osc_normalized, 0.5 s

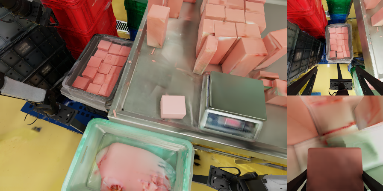R 345 -819 43, 42 -14 -90, -21 -98 6, 84. L 270 490 278, 48 2 -88, 2 -100 -1, 95. Camera -81 -73 705, 40 16 -90, 37 -93 0

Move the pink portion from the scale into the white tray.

[-0.003, -0.003, -0.002, 0.005, -0.006, 0.001, -0.69, 0.000, 0.000, 0.000, 0.000, 0.000, 0.000, -1.00]
